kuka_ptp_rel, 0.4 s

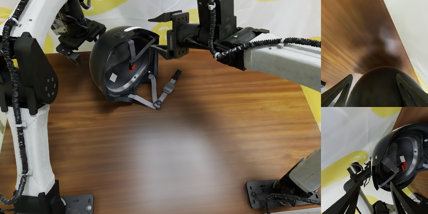R joints 33 102 73 3 -23 108, 405 26 218, 49 78 -40, -60 -4 -80, 64. L joints -10 135 131 -89 3 -65, 436 226 111, -5 -4 -100, 82 -57 -2, 94. Camera -31 60 674, 43 -7 -90, -8 -100 4

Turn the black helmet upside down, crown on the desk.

R: PTP_REL {A1 -0.02, A2 -0.09, A3 0.14, A4 -0.37, A5 -0.03, A6 -0.05}
R: GRIP(63.1)
